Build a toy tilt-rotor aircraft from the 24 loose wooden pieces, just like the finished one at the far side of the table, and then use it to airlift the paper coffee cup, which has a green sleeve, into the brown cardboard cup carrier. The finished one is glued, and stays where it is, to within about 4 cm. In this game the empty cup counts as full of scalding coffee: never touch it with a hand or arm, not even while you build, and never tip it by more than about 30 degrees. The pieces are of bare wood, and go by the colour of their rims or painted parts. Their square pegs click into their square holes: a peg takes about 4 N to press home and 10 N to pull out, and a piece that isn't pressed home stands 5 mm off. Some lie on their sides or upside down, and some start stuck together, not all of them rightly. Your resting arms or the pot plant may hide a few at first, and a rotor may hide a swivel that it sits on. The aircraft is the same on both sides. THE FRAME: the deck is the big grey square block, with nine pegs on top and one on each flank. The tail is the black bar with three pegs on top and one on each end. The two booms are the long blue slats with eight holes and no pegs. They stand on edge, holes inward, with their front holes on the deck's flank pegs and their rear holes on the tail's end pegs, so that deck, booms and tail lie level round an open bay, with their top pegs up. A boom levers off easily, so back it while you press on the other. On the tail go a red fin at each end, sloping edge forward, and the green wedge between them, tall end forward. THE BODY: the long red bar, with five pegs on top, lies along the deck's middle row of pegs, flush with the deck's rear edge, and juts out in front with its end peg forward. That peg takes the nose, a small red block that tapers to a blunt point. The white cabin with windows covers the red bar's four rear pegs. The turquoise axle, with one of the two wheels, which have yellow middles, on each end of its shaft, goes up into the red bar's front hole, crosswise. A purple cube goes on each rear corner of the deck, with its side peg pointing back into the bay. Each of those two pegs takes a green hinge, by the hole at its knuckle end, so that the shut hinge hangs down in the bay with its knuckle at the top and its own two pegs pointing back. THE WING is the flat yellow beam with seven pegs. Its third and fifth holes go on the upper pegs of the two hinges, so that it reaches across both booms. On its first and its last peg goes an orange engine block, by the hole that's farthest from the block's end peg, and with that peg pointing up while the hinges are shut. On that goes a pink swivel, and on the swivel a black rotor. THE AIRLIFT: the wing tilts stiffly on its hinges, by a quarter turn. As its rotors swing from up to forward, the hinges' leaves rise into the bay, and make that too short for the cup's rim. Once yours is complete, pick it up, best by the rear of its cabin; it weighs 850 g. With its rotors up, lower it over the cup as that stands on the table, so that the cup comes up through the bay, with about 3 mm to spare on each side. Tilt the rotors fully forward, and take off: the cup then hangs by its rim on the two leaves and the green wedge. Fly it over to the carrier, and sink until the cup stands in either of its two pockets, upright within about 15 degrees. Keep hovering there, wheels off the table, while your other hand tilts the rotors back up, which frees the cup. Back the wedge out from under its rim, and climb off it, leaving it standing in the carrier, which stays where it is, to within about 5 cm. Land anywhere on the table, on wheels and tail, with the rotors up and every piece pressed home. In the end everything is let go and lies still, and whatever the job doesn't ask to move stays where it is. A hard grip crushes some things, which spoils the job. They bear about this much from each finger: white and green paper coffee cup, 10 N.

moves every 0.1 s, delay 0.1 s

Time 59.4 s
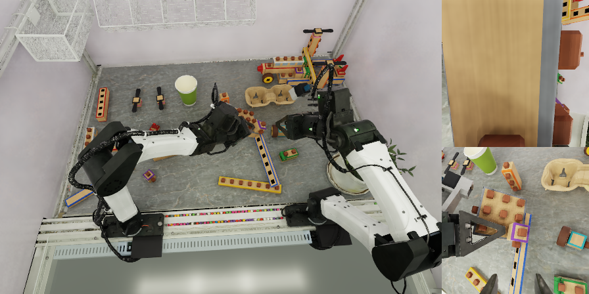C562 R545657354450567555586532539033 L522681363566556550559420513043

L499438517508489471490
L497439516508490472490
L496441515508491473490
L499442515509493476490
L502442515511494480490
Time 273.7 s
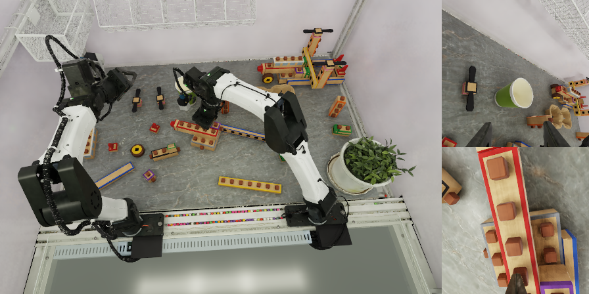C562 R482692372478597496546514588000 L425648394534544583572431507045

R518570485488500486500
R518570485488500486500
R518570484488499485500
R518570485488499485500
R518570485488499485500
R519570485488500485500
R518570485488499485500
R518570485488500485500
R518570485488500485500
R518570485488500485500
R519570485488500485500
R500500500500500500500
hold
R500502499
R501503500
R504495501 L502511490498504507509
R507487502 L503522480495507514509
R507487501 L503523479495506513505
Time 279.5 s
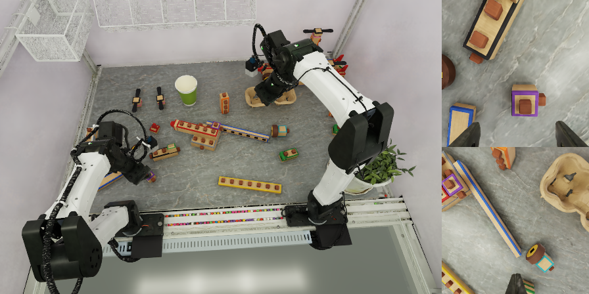C562 R534663379480596521576502565000 L430695331518596521572501431066

L501506489494501501500
L501505490495501501500
L500503492496500500500
L500501495
L500500498
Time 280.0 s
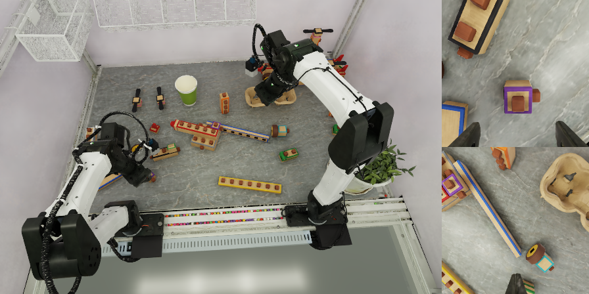C562 R534663379480596521576502565000 L430696328518597516571498430066

hold
hold
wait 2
L500504498502500500500
L501509495
L501509497503500500500
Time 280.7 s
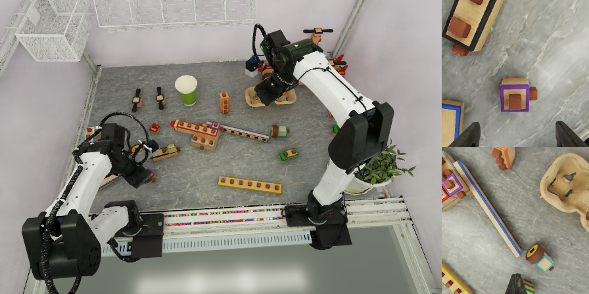C562 R534663379480596521576502565000 L431698327518597515571497430066

L501506502504499500500
L502506508504499500500
L502510509504499500500
L503514510503499500500
L503515510504499500500
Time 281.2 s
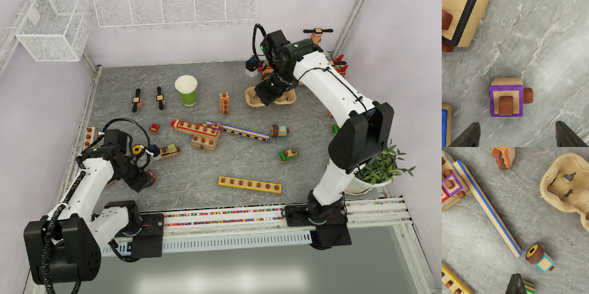C562 R534663379480596521576502565000 L431703326518597515571498430066

L503512511504499500500
L502509511504499500500
L502506512505499500500
L502507511504499500500
L502508509503499500500
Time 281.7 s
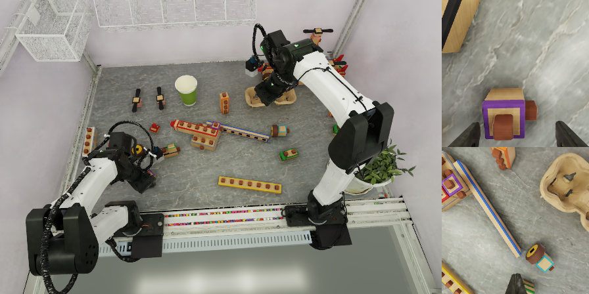C562 R534663379480596521576502565000 L432707327518597515571498430066

L502506509503499500500
L502506509504499500500
L502506509504499500500
L501504507503499500500
L501502507503499500500
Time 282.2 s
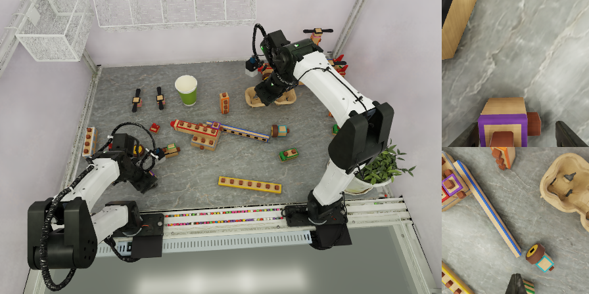C562 R534663379480596521576502565000 L433710327519597515571498430066

L500499507503499500500
L500499506
L500500505
L500500505
L500500504
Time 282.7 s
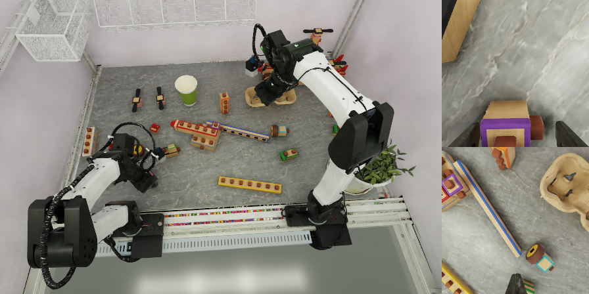C562 R534663379480596521576502565000 L433710329518597517571499430066

L500500503
hold
hold
hold
L501500499500500500460
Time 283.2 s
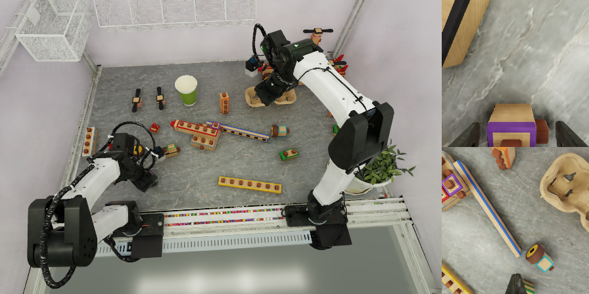C562 R534663379480596521576502565000 L433710329518597518572500430056

L501500499500500500460
L500500499500500500460
L500499500500500500460
L500499500500500500460
L500499500500500500460
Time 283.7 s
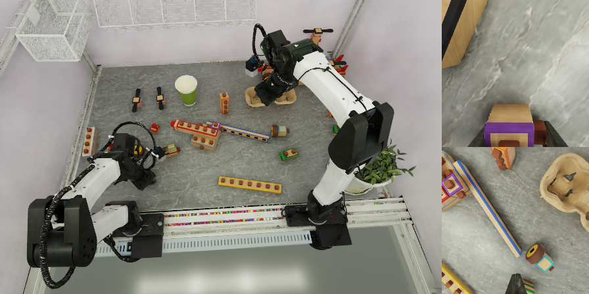C562 R534663379480596521576502565000 L433710329518597518572499430042

L499490500
L499479501
L501460505499498500490
L504445509
L511452517498494501490
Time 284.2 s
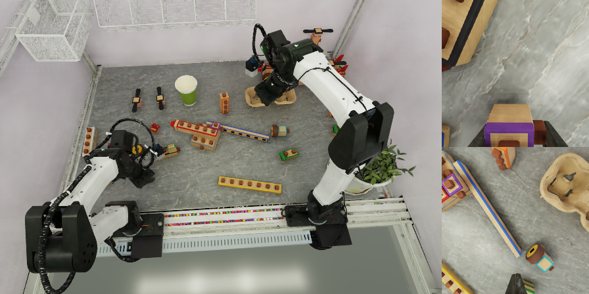C562 R534663379480596521576502565000 L433698333518596521572502431042

L518467518495491502490
L521481520492489502490
L523487524493486502490
L526488528496484502490
L530486531499484502490
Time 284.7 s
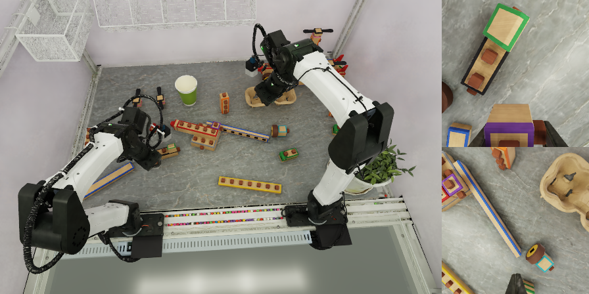C562 R534663379480596521576502565000 L442692341515598515577498436042

L520489525500486502490
L522491524501486501490
L527492523502487501490
L536492527502487501490
L528493523503489500490
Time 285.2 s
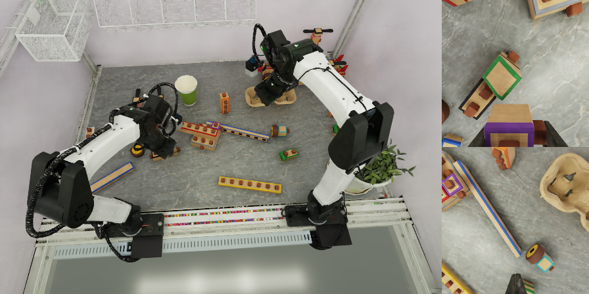C562 R534663379480596521576502565000 L454690348511599513584498446042

L528494522504488500490
L531495520504488500490
L541496522504488500490
L531496519504490499490
L531497517504489499490
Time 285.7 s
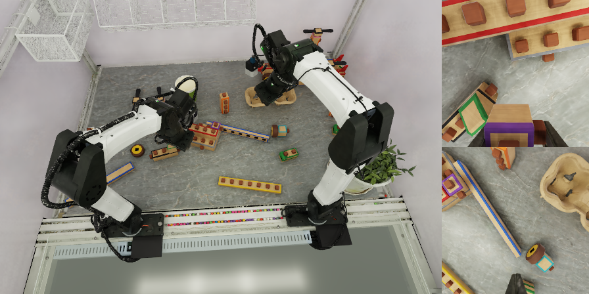C562 R534663379480596521576502565000 L468691354508598516590499456042

L533497515504489499490
L540499515505489499490
L533499512504491499490
L527500511504491499490
L523500511504491499490
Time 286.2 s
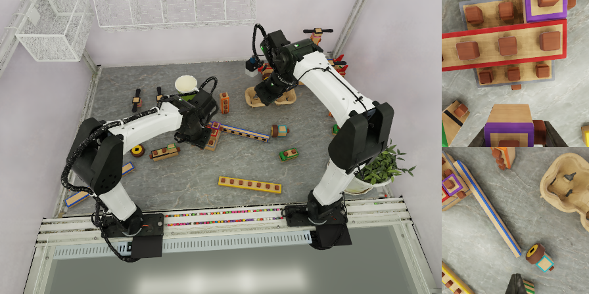C562 R534663379480596521576502565000 L480692357507598518593500464042

L522501511505493499490
L521501508504494499490
L518500509504495499490
L514498510504496499490
L509500510504497499490
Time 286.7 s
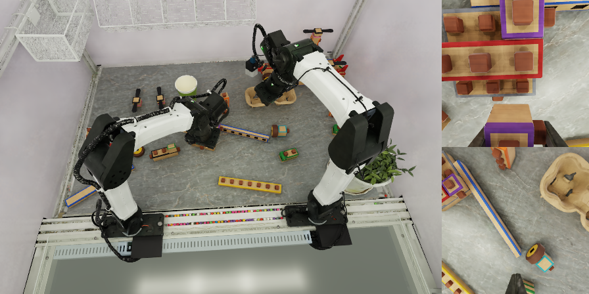C562 R534663379480596521576502565000 L486694357507598520595500469042

L506502509504498499490
L505505508503498500490
L504508507
L503510505
L502508504
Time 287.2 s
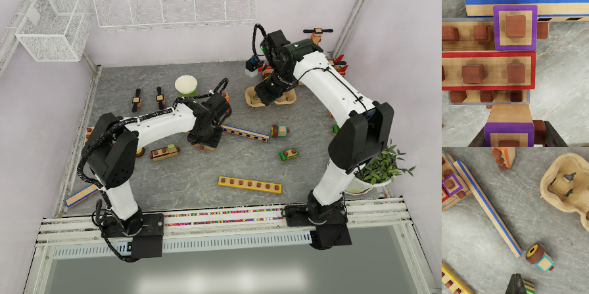C562 R534663379480596521576502565000 L487695359508597521596499471042

L501505503
L500504503
L499504502
L499505502
L499505502
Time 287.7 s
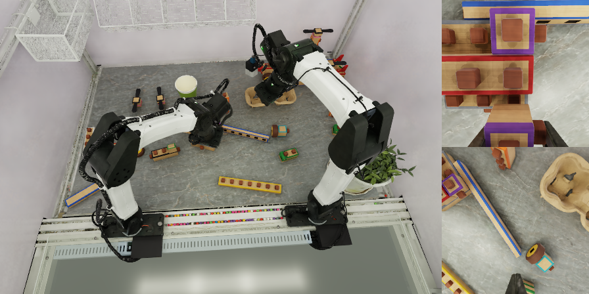C562 R534663379480596521576502565000 L488696359508597522596499471042

L499504502
L499503501
hold
hold
hold
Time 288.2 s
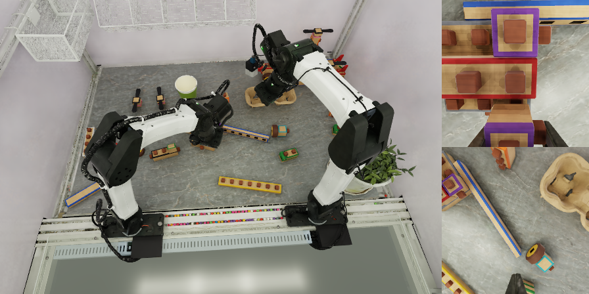C562 R534663379480596521576502565000 L488697360506597523596501471042

hold
L502500502501500499490
L505500504502499498490
L505500504502499498490
L504501503
L502502502
L501502501
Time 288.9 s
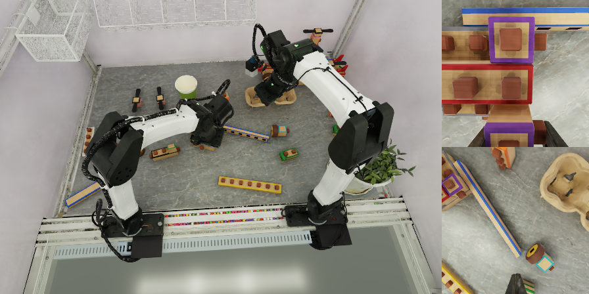C562 R534663379480596521576502565000 L489697360508597524596500472042

hold
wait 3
L501501501
L501501501501500499490
hold
L501501501
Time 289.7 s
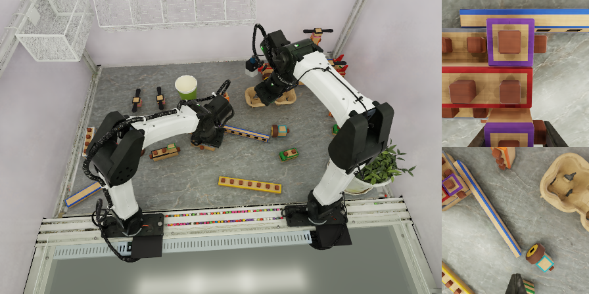C562 R534663379480596521576502565000 L489698361508597525596499472043

L501500501
L502500501
L500501501
L499502502
L498502502
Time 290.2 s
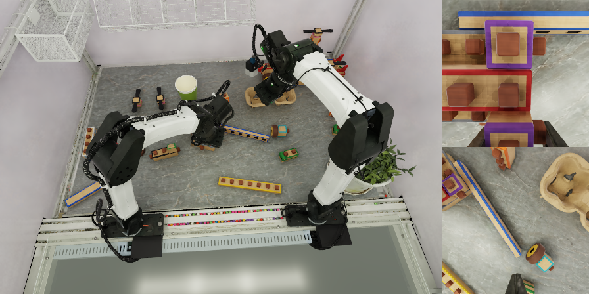C562 R534663379480596521576502565000 L489698361509596526596499472043

L498502502
L498503502
L498503501
L498504501
L498504501
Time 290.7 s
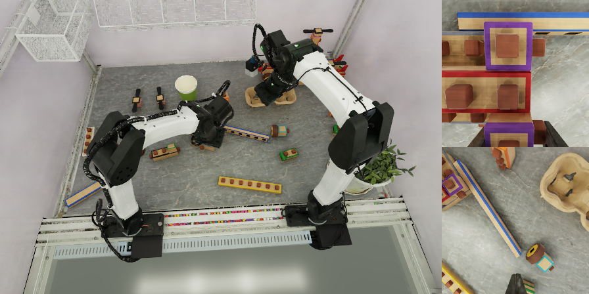C562 R534663379480596521576502565000 L489698361509596526596499472043

L498504501
L498504501
L498504501
L498504501
L498504501
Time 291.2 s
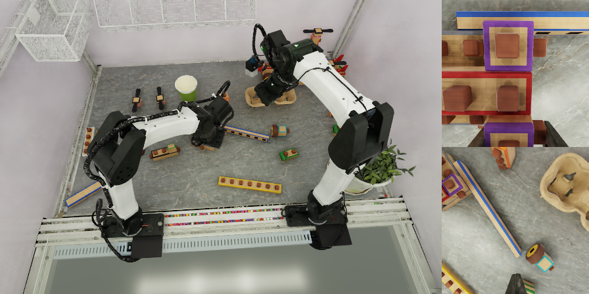C562 R534663379480596521576502565000 L489699361509596526596499472043

L498505501
L499504501
L499503501
L499502501
L499502501
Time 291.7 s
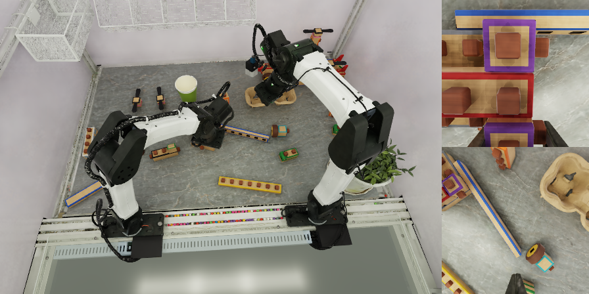C562 R534663379480596521576502565000 L489700361508596526596499472043

hold
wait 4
L500501500
L499503500
L499508500499500501490
L499512499
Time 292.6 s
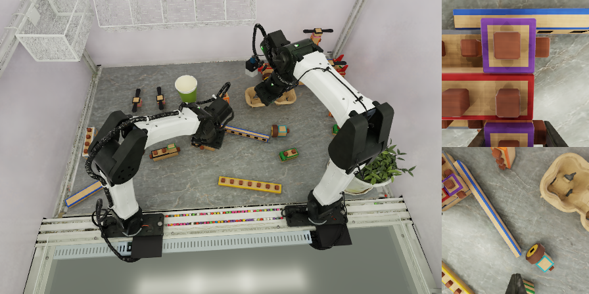C562 R534663379480596521576502565000 L489701361508596526596499471043

L498513499
L497515498498499502490
L496515497497499502490
L495516495496499503490
L494519494496499504490
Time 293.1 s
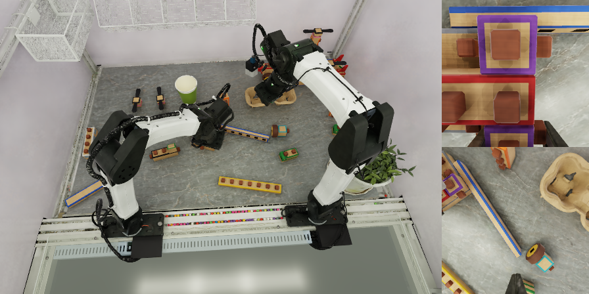C562 R534663379480596521576502565000 L489702361508596526596499471043

L493520494495499504490
L493520494495499504490
L493520494495499504490
L493520494495499504490
L493520494495499504490
L493520494495499504490
L493520494495499504490
L493520494495499504490
L493520494495499504490
L493520494495499504490
L493520494495499504490
L493520494495499504490
L493520494495499504490
L495514496497499503490
L497508498498499502490
L499504499499500501490
L501501499500500500490
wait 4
L500501500499500500514
L500501500499500500506
L500501500500500500505
hold
L500498500
L500498500
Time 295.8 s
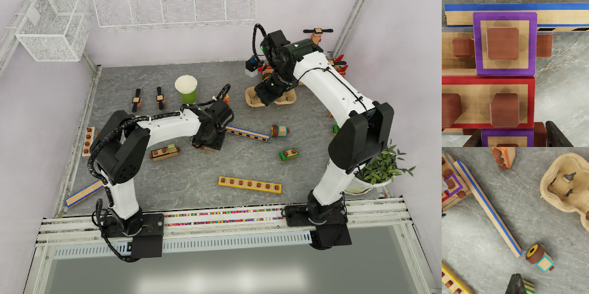C562 R534663379480596521576502565000 L489702361509596526596499471049

L500498500
L499498500
L499498500
L499498500
L499498500
L499498501
L500498501
L500498501
L500497501
L500497501
L500498501
L500498501
L500498501
L500498500
L500498500
L500498500
L500498500
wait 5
R508497499500503500500 L499490498
R516494497501507500500 L498481495
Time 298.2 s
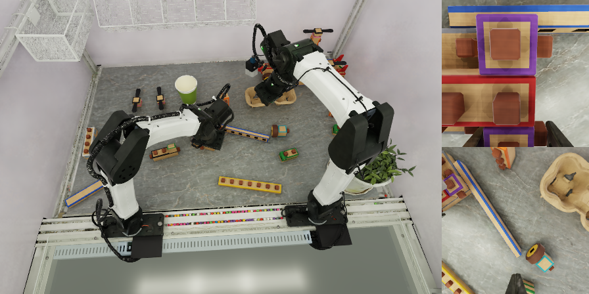C562 R535663380480596521577502564000 L489701361508596526596500471048

R520491496501508500500 L497467493
R520489494501509500500 L498457492
R517489494502508500500 L499456491
R511494495501505499500 L488468500499498501500
R507497496500503499500 L475481510497496502500
